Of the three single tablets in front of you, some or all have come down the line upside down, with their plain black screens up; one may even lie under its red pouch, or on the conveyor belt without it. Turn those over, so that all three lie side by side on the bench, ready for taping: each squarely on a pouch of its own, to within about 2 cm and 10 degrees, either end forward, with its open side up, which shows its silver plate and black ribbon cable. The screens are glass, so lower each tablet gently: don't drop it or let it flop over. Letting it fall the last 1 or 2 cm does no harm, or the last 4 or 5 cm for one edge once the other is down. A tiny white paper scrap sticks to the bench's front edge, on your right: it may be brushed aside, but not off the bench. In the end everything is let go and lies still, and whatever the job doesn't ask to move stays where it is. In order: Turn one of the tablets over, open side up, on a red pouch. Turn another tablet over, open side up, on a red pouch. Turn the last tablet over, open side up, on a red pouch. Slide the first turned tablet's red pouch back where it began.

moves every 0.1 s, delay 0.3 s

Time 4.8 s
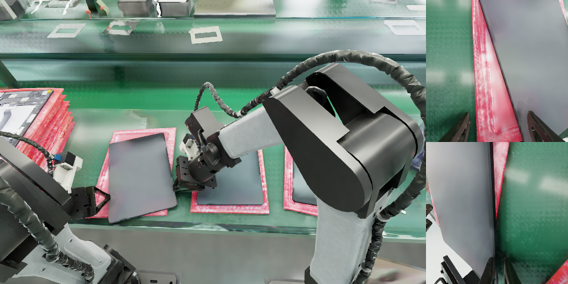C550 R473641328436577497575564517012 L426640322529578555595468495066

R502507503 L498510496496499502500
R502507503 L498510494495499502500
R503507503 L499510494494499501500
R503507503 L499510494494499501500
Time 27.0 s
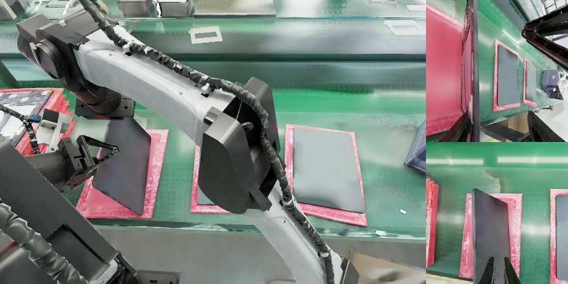C550 R448594348489586550599511503012 L445603326556555562569428502066

hold
R498499500
R498498500
R499497499
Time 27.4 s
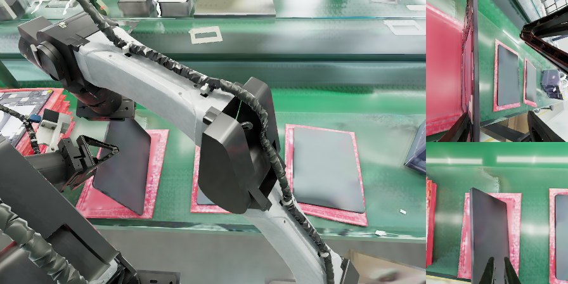C550 R448595348490586549599510503012 L445603326556555562569428502066

R499496499
R500496499
R500496499
R500496499
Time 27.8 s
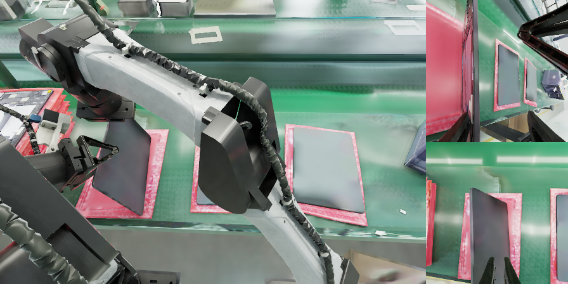C550 R448596348490586549599510503012 L445603325556556561569428502066

R494498502501499502540
R488500505503498503540
R482503508505497504540
R478506509506497505525
R480515508504497503515
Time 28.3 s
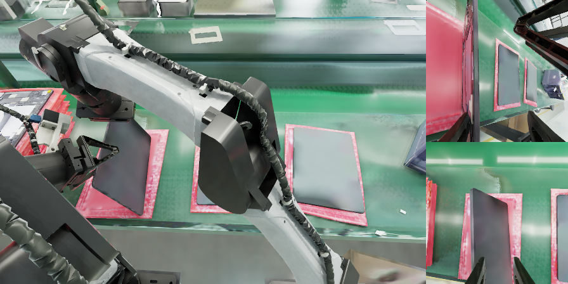C550 R447595348489586550599511503040 L445603325556556561569428502066

R486512506503498502500
R490508504503498501500
R493505502
R495503501
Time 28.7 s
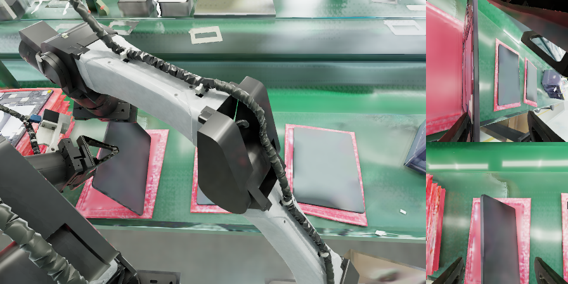C550 R444597351485584553599515504074 L445603325556556561569428502066

R496500500
R496500499
R497501499
R498501499
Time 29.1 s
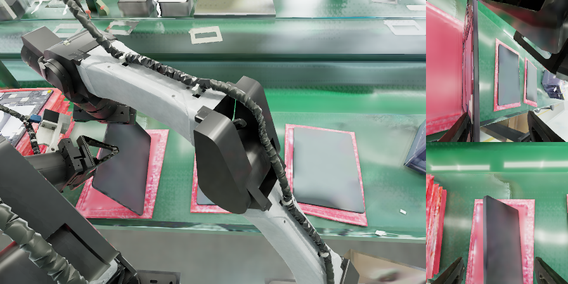C550 R442599352483583554598517505074 L445603325556556561569428502066

hold
hold
R499502500
R499502500
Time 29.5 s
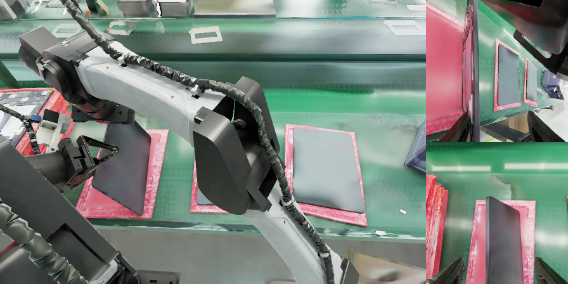C550 R442598352483582554599516506074 L445603325556556561569428502066

R499502500
R499502500
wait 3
R498500505
R497499510
R496504510
R498511508
R500519504
R499525503497500499500
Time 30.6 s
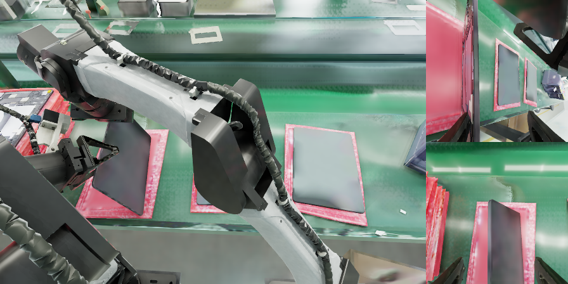C550 R441598353483581556598516506075 L445603325556556561569428502066

R498525501
R497521502
R497520502
R498519502
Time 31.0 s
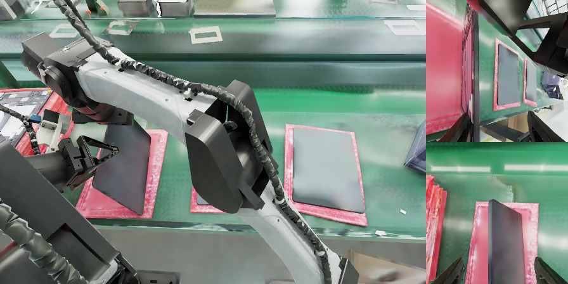C550 R440602354484582555599515507075 L445603325556556561569428503066

R498511502
R498504502
hold
hold
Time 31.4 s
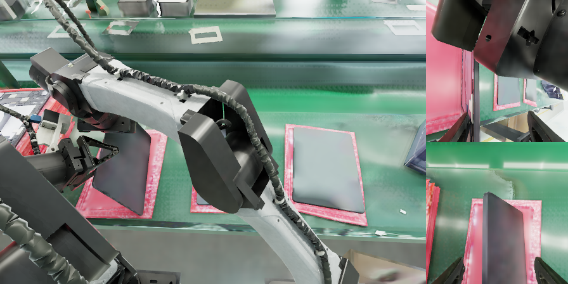C550 R440608354485582554599514506075 L445603325556556561569428503066

R501502500
R501502500
R502502500
R502502499
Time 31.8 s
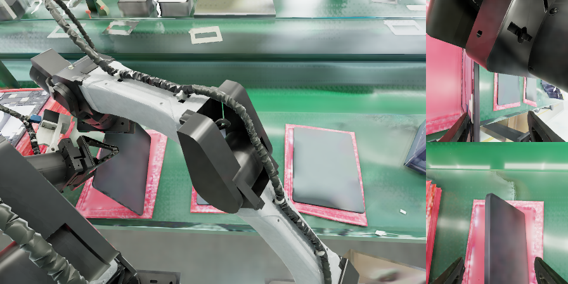C550 R439608354484582555599515507075 L445603325556556561569428503066

R501502499
hold
R500497500
R501497500
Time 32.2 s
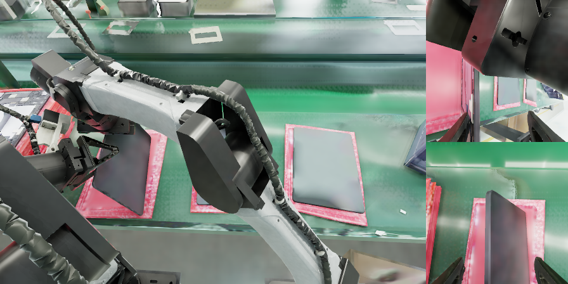C550 R439609354483582554599515507075 L445603325556556561569428503066

R500497500
R517497501500500501460 L490493503501500506500
R535497503500500501460 L481487506501500512500
R549494505501500501460 L467485508502500520500
R552485510503500502464 L457489508502500525500
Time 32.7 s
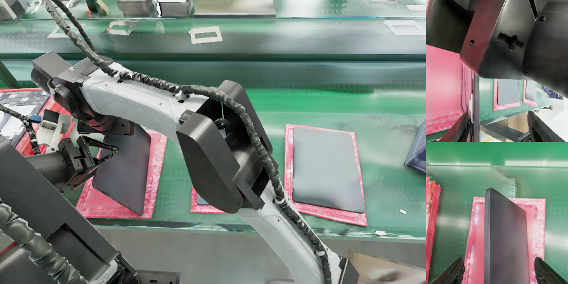C550 R439610354483583553599515507065 L445603325556556561569428503066

R531484511504499503474 L453497506502500526500
R509488508504498503493 L450501506502501527500
R488461510508498508495 L456501506502501525500
R481433510511497512495 L461500506502501522500
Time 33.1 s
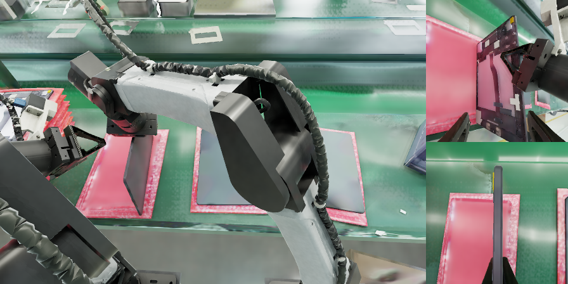C550 R456611353487585551599513504007 L437598328545564563581441502066

R477428511510499523495 L473500505502501516500
R475434511509500533495 L481499504502501511500
R476456507505501542495 L487499503502501508500
R474469508504502548495 L489498503502501506500
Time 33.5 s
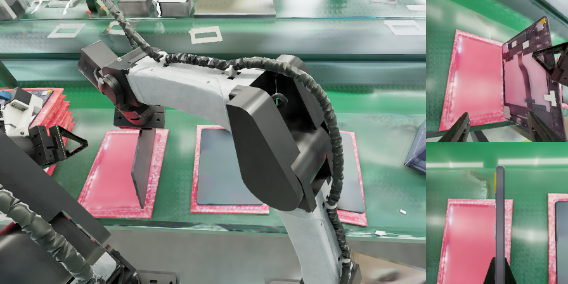C550 R457606356484583553598517504006 L427598328533571563590457501066

R471474513505502553495 L489498503502500505500
R465469516507502557495 L490498503502500505500
R462468516509500559495 L491498503502500504500
R462465517511499560495 L495498503501500503500
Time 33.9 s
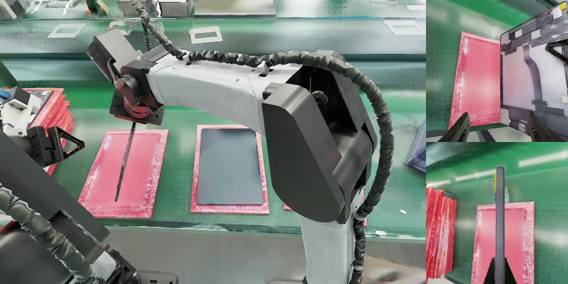C550 R454602355462575554589545501006 L425599328530572562592461501066

R465465516513498556495 L497499502
R468469516514498552495
R473481515513498540495
R480492510510498529495
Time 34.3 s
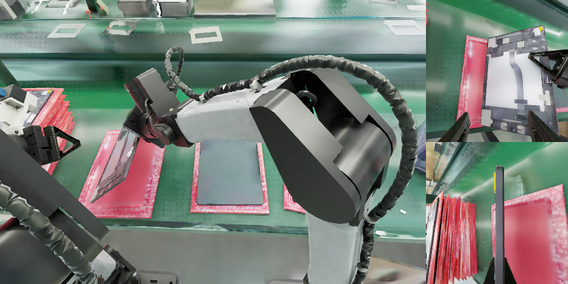C550 R450613356441560554569572494006 L423598329528572563593464500066

R487497508509498519495
R490499507508499514495
R493504506507499510495
R496512504505499506495
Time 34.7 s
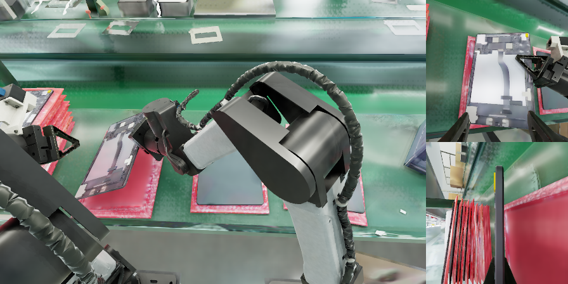C550 R445622358427539556543590494006 L423598329527572564594465500066

R497507503504499504495
R499508502502499502495
R499506501
R499506501
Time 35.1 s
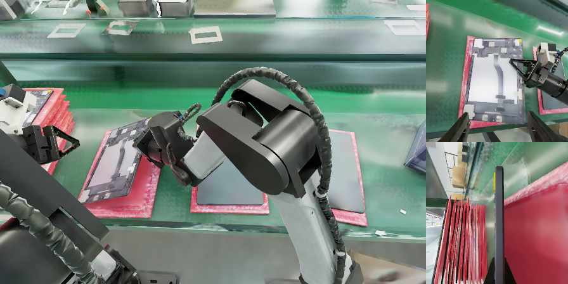C550 R445629358425535556540591496006 L423598329527572564594465500066

R499505501
R499505501
R500505501
R500505501
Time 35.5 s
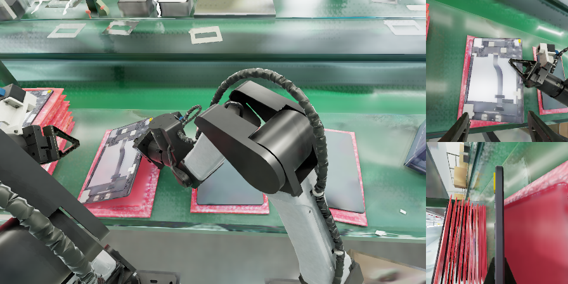C550 R445629358425535557540592496006 L423598329527572564594465500066

R500504501
R500503500
R500503500
R500502500
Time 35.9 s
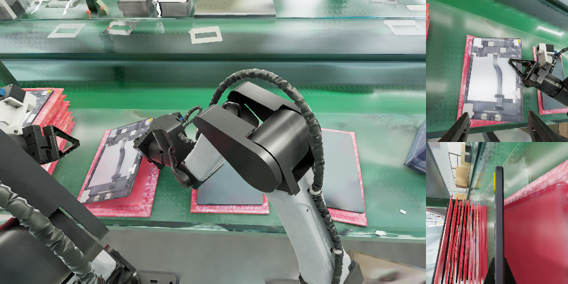C550 R445630359424533556538592497006 L423598329527572564594465501066

R500502500
R500502500
R500502500
R500502500
R500502500
R500502500
R500502500
R500502500
R502506500500500494530 L500500499500500500460
R503511501500500490530 L500500499500500500460
R504513503500500487521 L501500500500501500465
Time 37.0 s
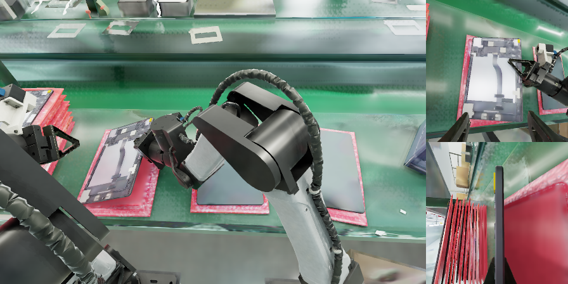C550 R445630359424533556538593497006 L423598329527572564594465501066

R503505506502500488500 L501500500500501500484
R503497508504500488500 L501500500500500500492
R505497508504501487500
R511499506503502486500
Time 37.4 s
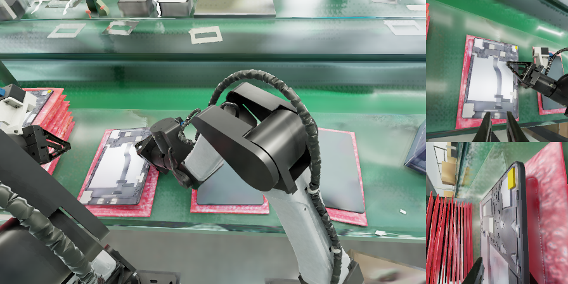C550 R446637358428544554549587494034 L423598329527572564594465501015

R516500505502503484500
R524501505502503484500
R531501504501504484500
R538497504500505484500 L509504500498501498500
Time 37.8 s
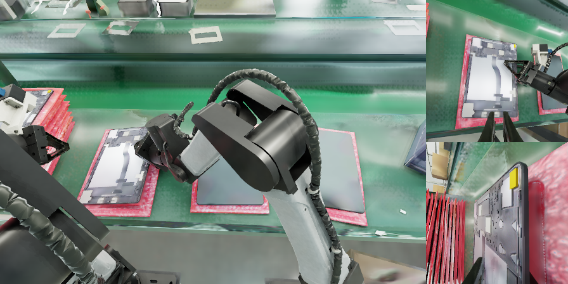C550 R446637358430548553556583498034 L423598329527572564594465501012

R544494504500505485500 L518508500496503497500
R542481504500505486500 L534516500493505495500
R536468503501504488500 L545522498490505493500
R536466496502502490500 L552527497488505491500
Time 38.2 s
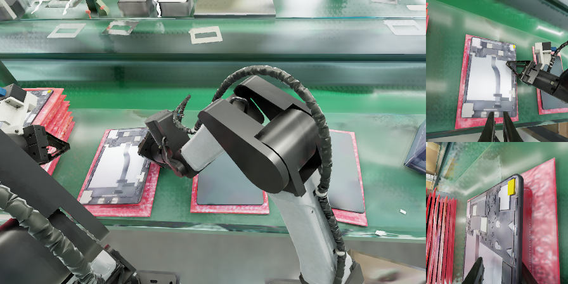C550 R450638359436556552566575500035 L424598330528573563593465500012

R538468488503501491500 L551527498487504491500
R555476478503499489500 L551529500486503491500
R570483471502499486500 L551529501486502491500
R579487467502498485500 L550528502486501492500
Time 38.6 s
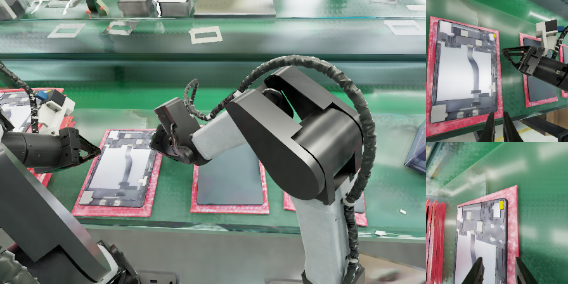C550 R460634359444564553575567498035 L437603330538575554591459494012

R579486466503497485500 L549527503487501492500
R576490464503495484500 L549527504488500492500
R576494462502494484500 L549528505487500492500
R575497461501493483500 L546530506487500492500
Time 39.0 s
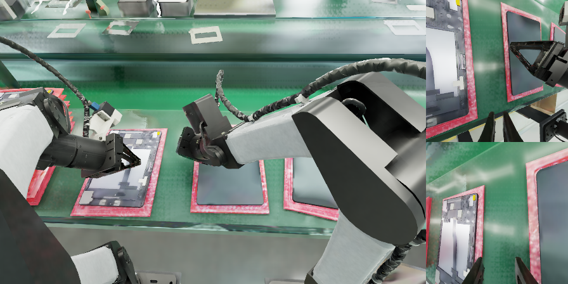C550 R479629351453570553583556499035 L457612329550578537585449492012

R574499459500493483500 L542530508488499492500
R563506461499492485500 L532530508492498494500
R553515464498492487500 L526530508495498494500
R533525472497492491500 L516526508498497495500
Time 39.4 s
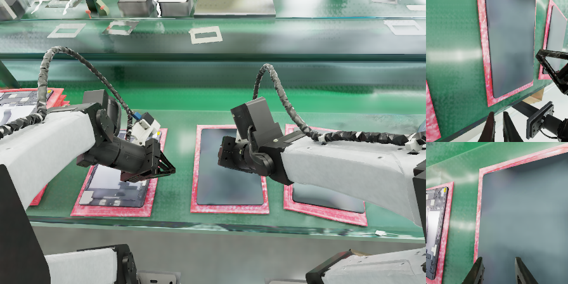C550 R509625340465576555591541502035 L476622328559578519580441494012

R517528479498493495500 L510523507500497496500
R504517488500494498500 L505514506501498497500
R498505497503496501500 L504507505
R496495504505498502500 L503504503
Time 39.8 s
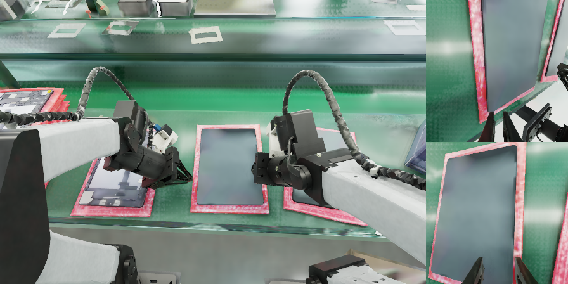C550 R526630331474581553596528504035 L484631328562577513578437499011

R497493505505500503500 L503503501
R497495503503500502500 L502504499
R498495502503500502500 L502504498
R498496501502500502500 L502504498
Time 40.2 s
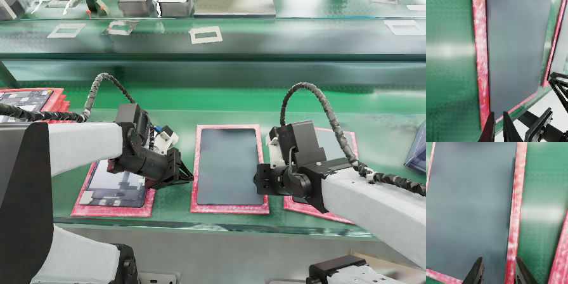C550 R527634329474583550596526508035 L484633330562577515578437499011

R498497501 L501502498
R499497501
R499498501
hold
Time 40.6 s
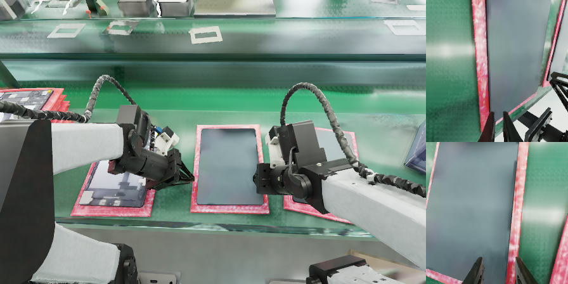C550 R527634329473582551596526509035 L484634330563576515577436499011

hold
hold
R502503501500501500531 L503505501
R503506502500500500531 L506509502
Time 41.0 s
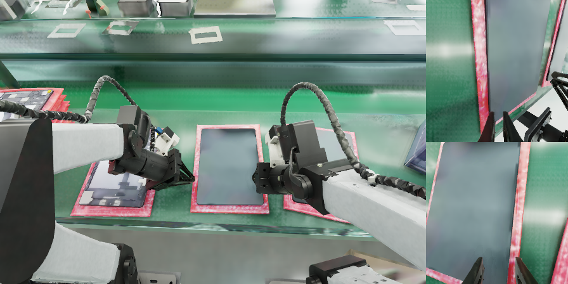C550 R526633329472581552596527510035 L485634330564576515576436499011

R502512502500500500516 L507515502
R502518501 L505517503
R501519501 L502516505
R501516502 L501513506
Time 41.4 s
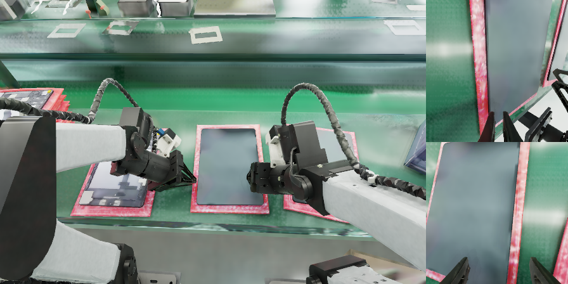C550 R526634330472580552596527509065 L486635329564575514576435499011

R500510504 L500509507503499501500
R500508504 L499507506503499501500
R500505504 L499505505
R501504502 L498505505
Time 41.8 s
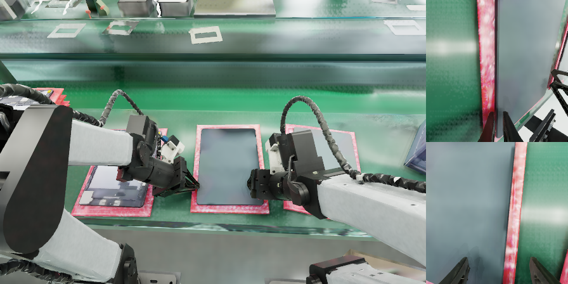C550 R527640329472581551596528509065 L487641329565575513576435500011

R501504500 L498505505
R501504499 L498505504502500502500
R501504499 L498505504502500503500
R501504499 L497505504502500503500
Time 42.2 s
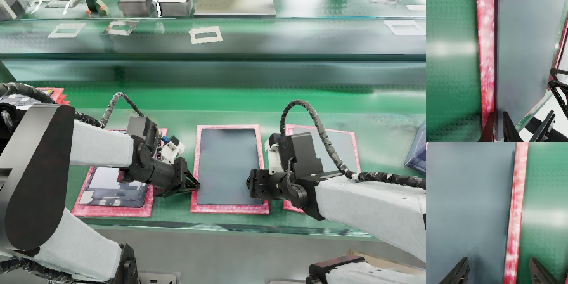C550 R527640330472580553596528509065 L487641329565575514575434500011

R501504498 L497504504502500503500
R501504497 L497504504502500503500
R501504497 L497504504502500503500
R502503497 L497504504502500503500
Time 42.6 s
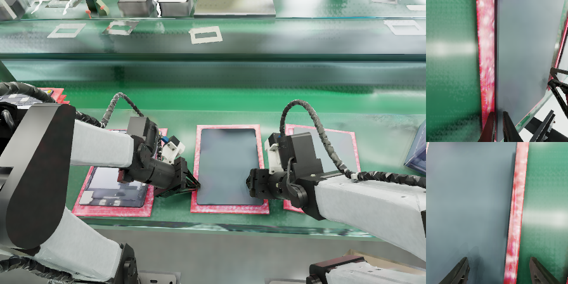C550 R526640331471579554596528510065 L488641329565574514575434500011

R501503496 L497504504502500503500
R501503496 L497504504502500503500
R501503496 L497504504502500503500
R501503496 L497504504502500503500
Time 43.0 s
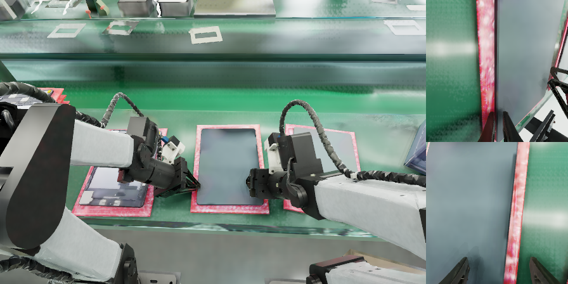C550 R526640331471579554596528510065 L488641329566574514575434500011

R501504496 L500505504502500503500
R501505496 L503506504502500503500
R501505496 L508506502502498503500
R501505497 L512506499501495503500
R500504496 L519505497502493503500
R499503496 L523505493500491502500
R498503496 L521504492498490502500
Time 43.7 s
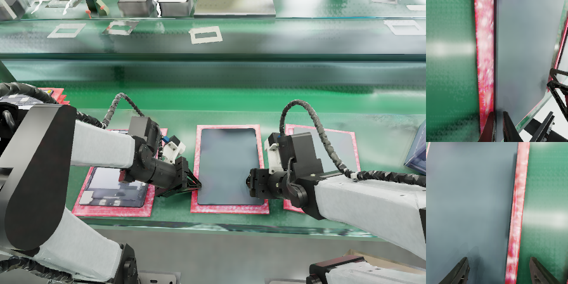C550 R526640331471579554596528510065 L489641330565574515575434501011

R497502496 L516505491496490501500
R496501496 L509504492495492500500
R495501496 L508505492495497499500
R495501496498500502500 L507504491496500499500
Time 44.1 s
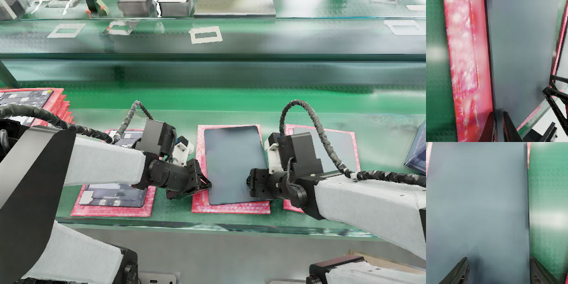C550 R527640331472580554596527510065 L495641330562575523577436503011

R495501496498500503500 L507504491497502499500
R495501496498500503500 L507504491497502499500
R494501496498500503500 L507504491497503499500
R495501496498499503500 L507504491497503499500
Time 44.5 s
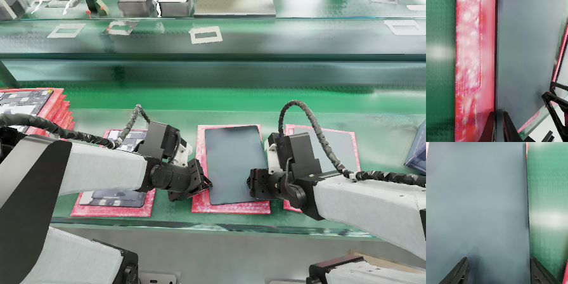C550 R527640331474580554596525509065 L495641330559576526577437509011

R495501496498499503500 L507504491498503499500
R495501496498498502500 L507504491498503499500
R495501496498498502500 L507504491498503499500
R495501496498498502500 L507504491498504499500
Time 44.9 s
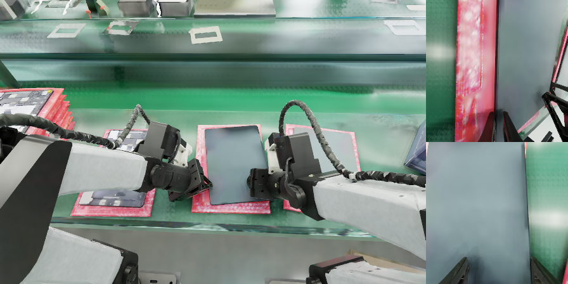C550 R527640331475580555596525508065 L495641330559576526577437510011

R495500497499498502500 L507504491498504499500
R495500497499498502500 L507504491498504499500
R495500497499498502500 L507504491498504499500
R496500497499498502500 L507504491497503499500
R496500497 L507504491497503499500
R496500497 L507504491498504499500
R496500497 L507504491498504499500
R496500498 L507504491498504499500
R496500498 L507504491498504499500
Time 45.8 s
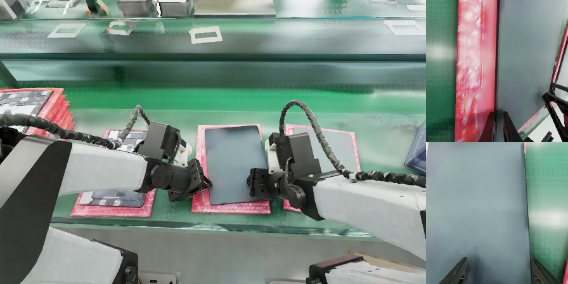C550 R527640331475580555596525508065 L495641330559576527577437510011

R496500498 L507504491497504499500
R496500498 L507504491497503499500
R496500498 L507504491498504499500
R488498496499496505500 L507501495498506498500
R480496495498494509500 L506497499498509496500
R480485500501494511500 L507497499498509496500
R479475505504493512500 L507497499499508497500
R478464503504492515500 L507498499501506498500
R478454504503492518500 L506498499501505498500
R474440506504492521500 L506498499500504498500
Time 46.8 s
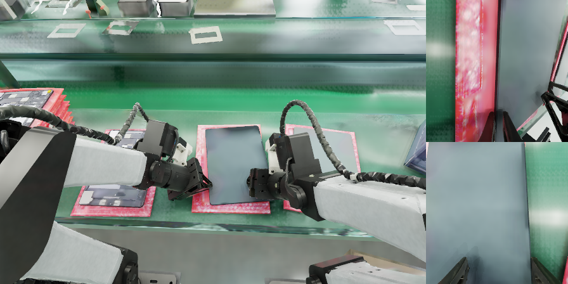C550 R527640330474580554596526506066 L495641330562575523575435510011

R471427511507493524500 L506498499500504499500
R462420513508494525500 L505499498500504499500
R455419511508494527500 L505499498500504499500
R448424511508494527500 L502501497499504500500
